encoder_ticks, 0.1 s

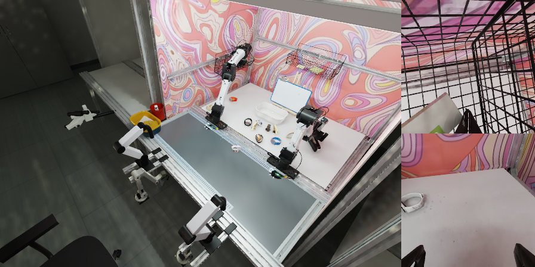R joints 2 98 25 55 14 6, 411 -331 94, 93 -20 -31, -22 -98 -2, 87. L joints 17 122 137 -75 -24 -61, 456 511 276, 33 52 -79, 94 -19 27, 0. Camera -926 -566 1037, 49 56 -67, 75 -66 0
2070,3166,2329,2676,2203,2117,87,2238,3436,3611,1192,1780,1356,0

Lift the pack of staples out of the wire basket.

2070,3166,2329,2676,2203,2117,87,2240,3430,3623,1179,1777,1366,0
